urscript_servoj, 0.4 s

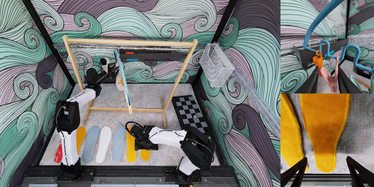R joints 56 89 48 -46 4 56, 148 -98 29, 9 0 -100, 2 -100 0, 91. L joints -11 123 95 42 35 -5, 580 92 343, 67 -72 21, -72 -69 -5, 42. Camera -129 -61 880, 65 0 -76, 0 -100 0
servoj([0.9826, 1.5572, 0.8386, -0.7982, 0.0764, 0.9708]) # right
rq_move(2) # right
servoj([-0.1847, 2.1401, 1.6566, 0.7329, 0.6121, -0.0952]) # left
rq_move(139) # left

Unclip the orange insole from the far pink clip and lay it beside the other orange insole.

servoj([1.0258, 1.5138, 0.8922, -0.7519, 0.3324, 0.9981]) # right
rq_move(1) # right
servoj([-0.1642, 2.1092, 1.5913, 0.7534, 0.6271, -0.0930]) # left
rq_move(136) # left
